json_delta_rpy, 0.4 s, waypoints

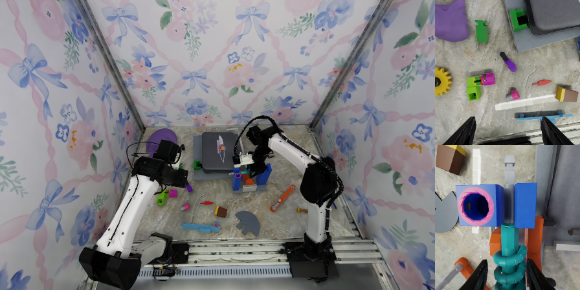R 322 -80 133, -17 25 -96, 99 9 -15, 44. L 238 249 233, 36 -6 -93, -18 -98 0, 70. Camera -116 85 900, 62 -1 -78, -1 -100 0

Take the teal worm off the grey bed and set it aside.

{"right": {"position": {"x": 2.0, "y": 0.0, "z": 4.0}, "rotation": {"roll": -0.3, "pitch": -0.1, "yaw": 0.3}}, "left": {"position": {"x": 0.5, "y": 0.4, "z": 0.0}, "rotation": {"roll": 0.4, "pitch": 0.2, "yaw": 0.1}}}
